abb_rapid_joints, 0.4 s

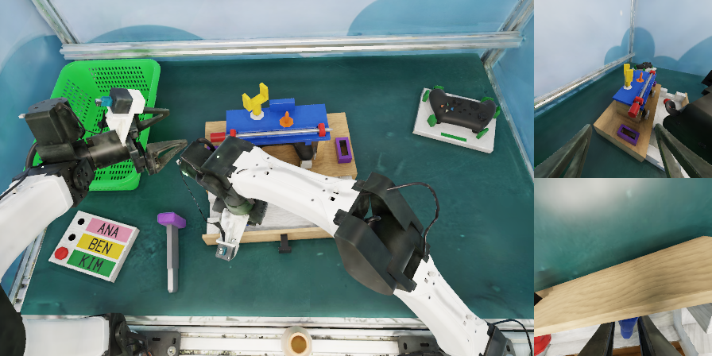R joints 57 140 121 -70 4 -107, 269 88 28, 7 -2 -100, 28 96 0, 26. L joints 10 85 46 8 65 27, 371 216 209, 52 -83 -21, -85 -53 0, 79. Camera 2 6 708, 47 5 -88, 2 -100 -5
T_ROB_R: MoveAbsJ [57.0,139.5,120.7,-70.1,3.7,-106.9], vmax, fine, tool0;
T_ROB_R: g_MoveTo 25.9;
T_ROB_L: MoveAbsJ [9.7,84.7,46.4,8.4,65.0,27.3], vmax, fine, tool0;
T_ROB_L: g_MoveTo 79.4;

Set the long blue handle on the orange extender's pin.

T_ROB_R: MoveAbsJ [57.7,139.0,129.1,-79.2,3.7,-106.2], vmax, fine, tool0;
T_ROB_R: g_MoveTo 18.6;
T_ROB_L: g_MoveTo 80.3;
